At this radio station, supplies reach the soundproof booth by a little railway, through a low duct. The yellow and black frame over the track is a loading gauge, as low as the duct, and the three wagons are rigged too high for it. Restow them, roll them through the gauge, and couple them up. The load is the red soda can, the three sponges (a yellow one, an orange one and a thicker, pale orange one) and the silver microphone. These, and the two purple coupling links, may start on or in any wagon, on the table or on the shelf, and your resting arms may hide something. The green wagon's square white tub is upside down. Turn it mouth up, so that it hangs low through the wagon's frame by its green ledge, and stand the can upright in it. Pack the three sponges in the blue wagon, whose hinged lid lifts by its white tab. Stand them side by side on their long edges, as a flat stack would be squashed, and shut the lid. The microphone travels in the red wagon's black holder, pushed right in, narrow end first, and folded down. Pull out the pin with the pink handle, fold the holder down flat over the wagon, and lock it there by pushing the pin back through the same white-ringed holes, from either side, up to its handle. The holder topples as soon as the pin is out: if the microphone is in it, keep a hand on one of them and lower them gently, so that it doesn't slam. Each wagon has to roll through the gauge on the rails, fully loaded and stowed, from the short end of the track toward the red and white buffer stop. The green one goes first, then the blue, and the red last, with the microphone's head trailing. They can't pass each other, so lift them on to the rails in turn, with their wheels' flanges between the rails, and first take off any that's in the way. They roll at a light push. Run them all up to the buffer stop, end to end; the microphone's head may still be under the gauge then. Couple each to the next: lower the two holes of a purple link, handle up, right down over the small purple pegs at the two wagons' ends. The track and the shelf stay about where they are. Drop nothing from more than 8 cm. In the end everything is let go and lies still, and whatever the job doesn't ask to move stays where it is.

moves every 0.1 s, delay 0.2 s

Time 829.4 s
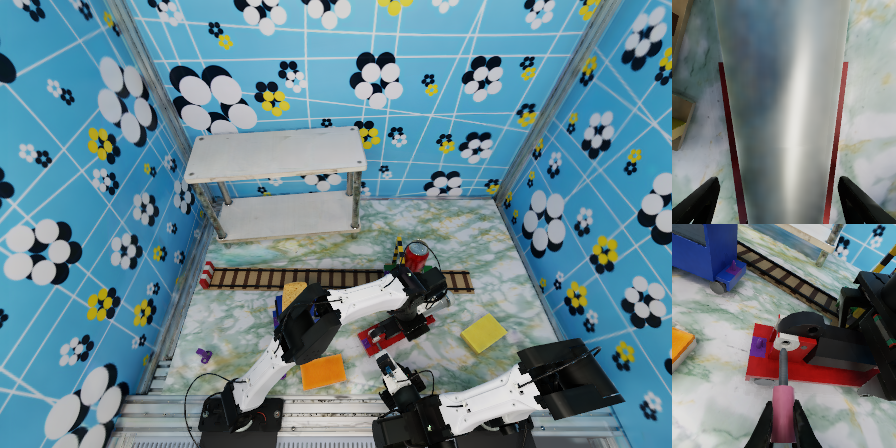C550 R528704306475548584586472542016 L545714335512599505545499411087

L501505499
L500505498
L499505498
L499503498
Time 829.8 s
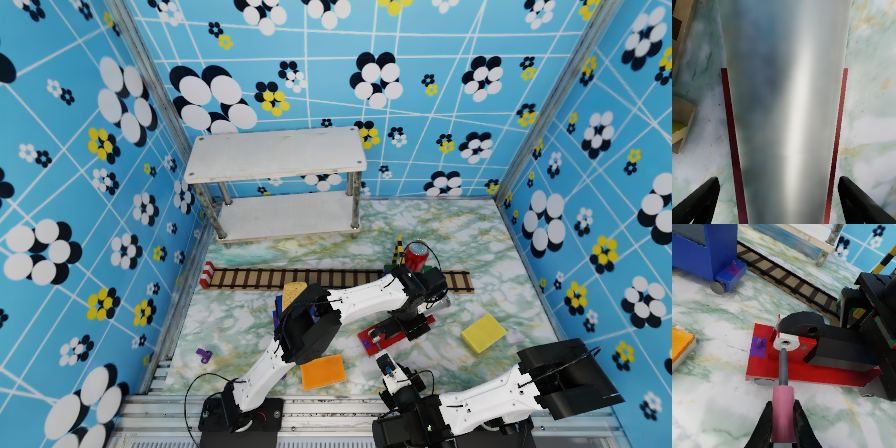C550 R528704306475548584586472542016 L545714335513599505546498411087

L500502499
hold
L501500499500501501468
L501499499500501501468
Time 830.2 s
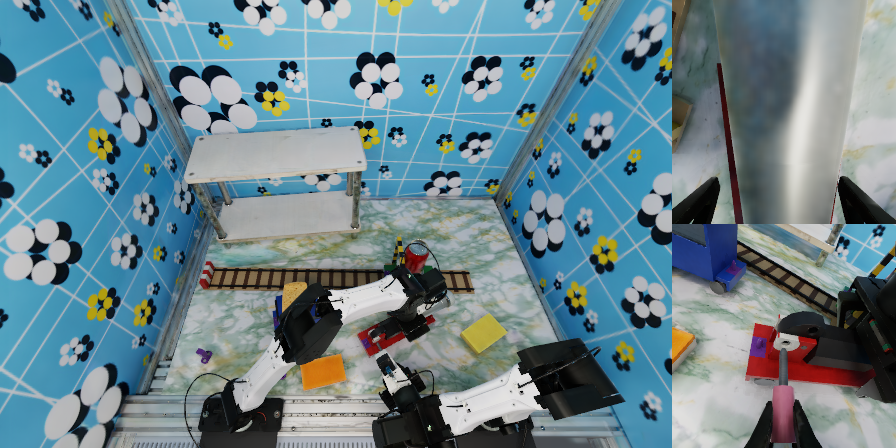C550 R528704306475548584586472542016 L545715335513599505547498412087

L501498500500501500483
L500498501500500500489
L500498501500500500489
L500498501500500500489
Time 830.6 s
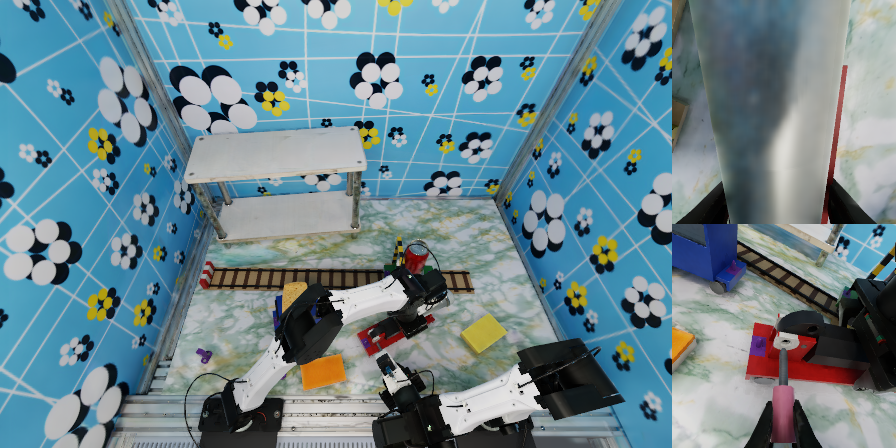C550 R528704306475548584586472542016 L545716335512599504547498412067

hold
hold
hold
hold
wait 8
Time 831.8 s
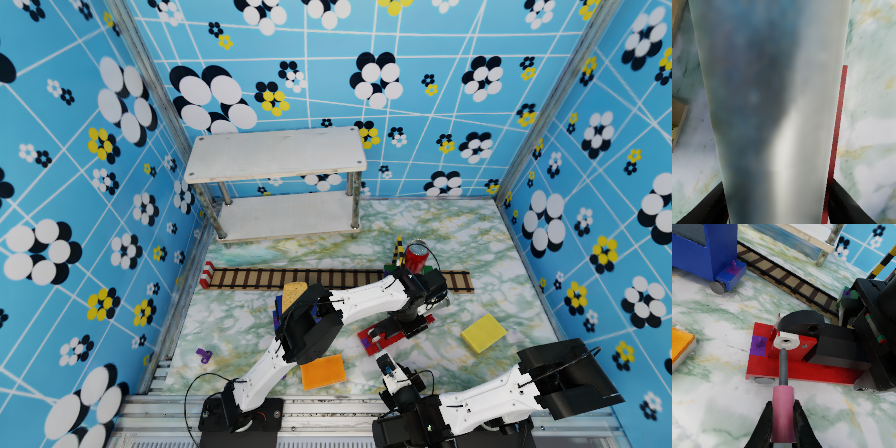C550 R528704306475548584586472542016 L545715335512599504547498412067

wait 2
R501501503501498500500
R502501507501496500500
R503502506501497499500
R502502504
R499503501
R500504500
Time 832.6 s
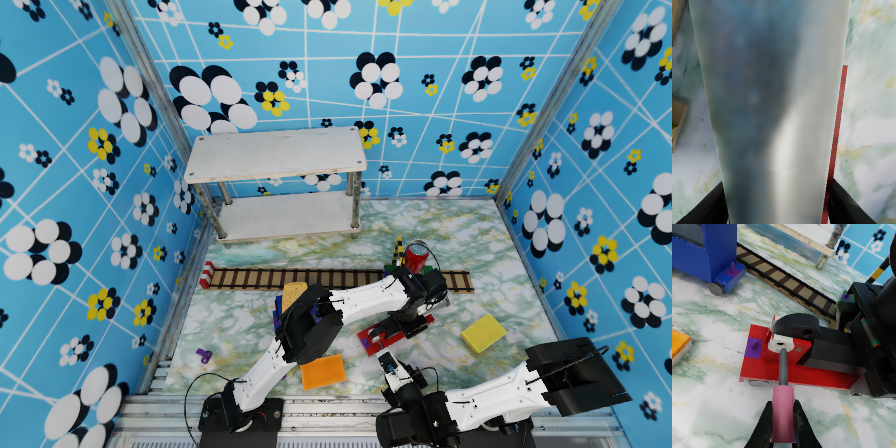C550 R529704308473547584585471544016 L545715335512599504547498412067

R501504500
R501504501
R502504501
R502504501
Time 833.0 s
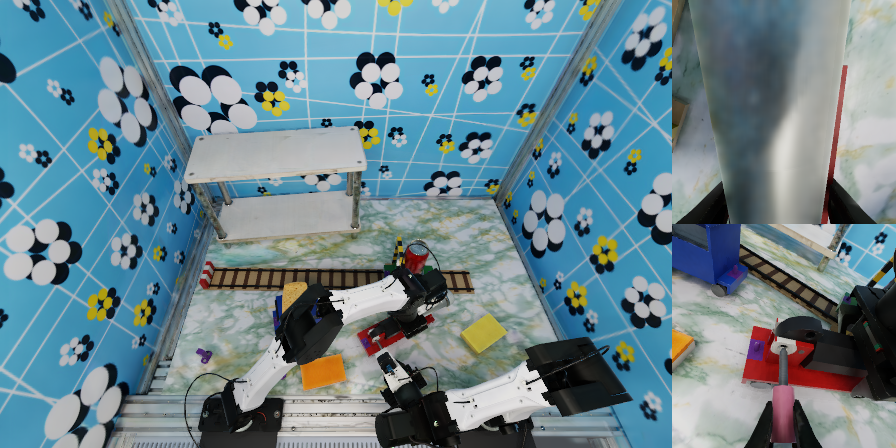C550 R528704308472547584585471544016 L545715335512599504547498412067

R502504500
R501503500
R501502500
hold
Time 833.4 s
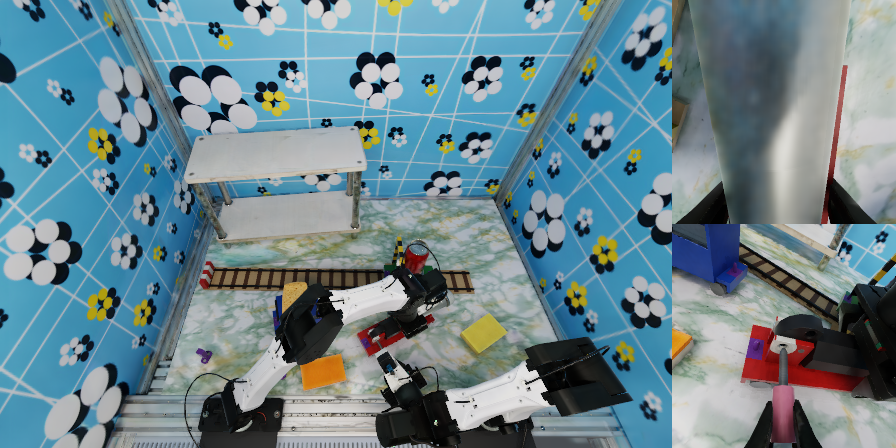C550 R529704308472547584585471544016 L545715335512599504547498412067

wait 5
R498500500500499500500
R496500501
R496500502
R496500502
R496499502
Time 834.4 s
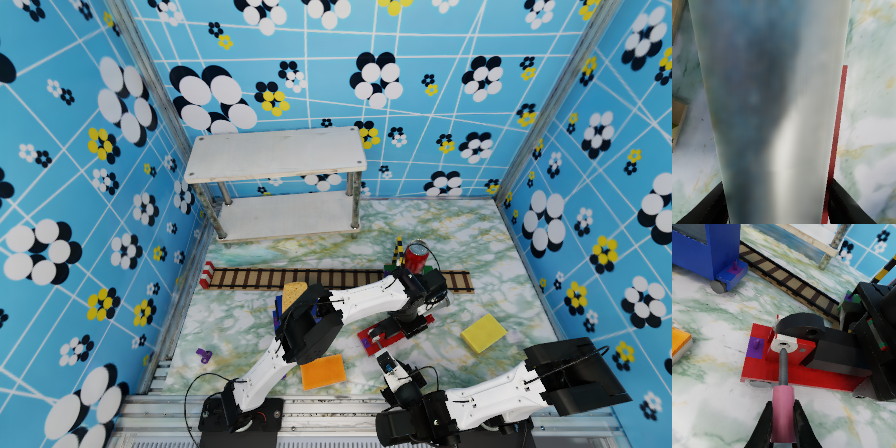C550 R529705308473547584584470545016 L545715335512599504547498412067

R496499502
R495499503
R494499502499498501500
R494500504
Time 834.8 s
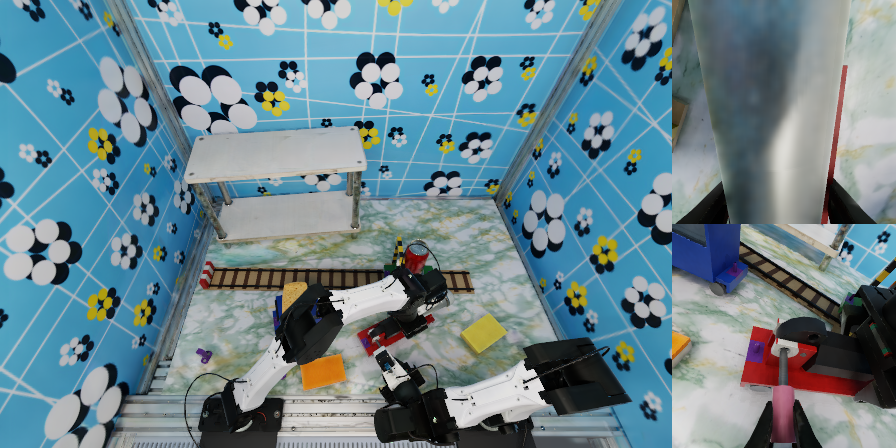C550 R528705309472547584584470545016 L545715335512599504546498411067

R493500505
R492500507
R491500508
R491500508
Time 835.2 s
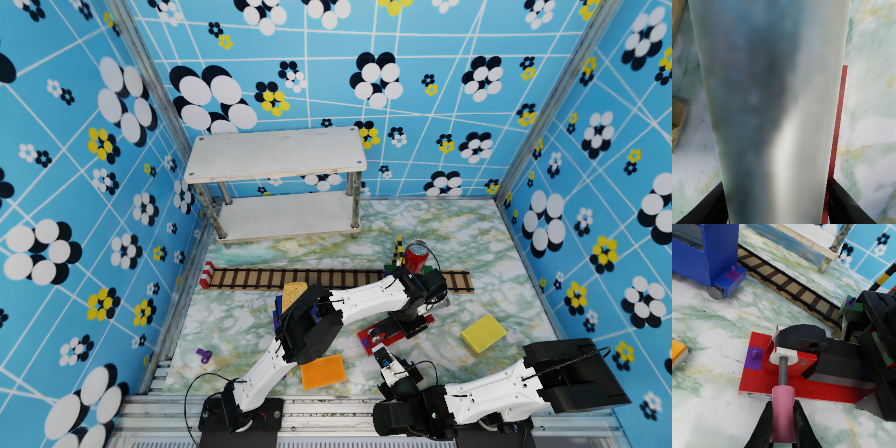C550 R527705312473547584584470544016 L545715335512599504546498411067

R492500507
R493500504
R494500505
R494500505
